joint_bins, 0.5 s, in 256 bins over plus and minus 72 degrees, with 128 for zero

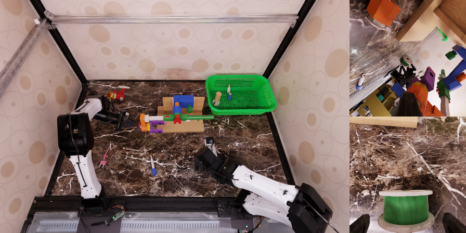R joints 54 63 28 -27 24 37, 211 -170 55, 57 5 -82, 8 -100 0, 89. L joints 4 125 90 -76 64 -21, 370 183 108, -6 -91 -41, 65 -35 67, 0. Camera -89 -15 912, 53 0 -85, 0 -100 0

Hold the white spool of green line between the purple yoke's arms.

126 131 125 132 127 127 252 128 128 128 128 128 128 1
